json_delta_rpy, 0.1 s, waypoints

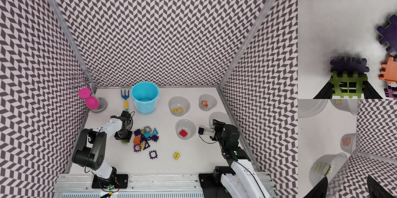R 276 -318 156, 87 -7 -48, 48 -3 88, 63. L 240 244 23, -2 1 -100, -25 -97 0, 48. Camera -103 74 892, 63 1 -78, 0 -100 -1

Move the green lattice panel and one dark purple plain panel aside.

{"right": {"position": {"x": -0.2, "y": 0.1, "z": -0.4}, "rotation": {"roll": 0.0, "pitch": -0.3, "yaw": -0.3}}, "left": {"position": {"x": -5.6, "y": 6.0, "z": -1.0}, "rotation": {"roll": 1.1, "pitch": -0.1, "yaw": -0.3}, "grip": 0.68}}
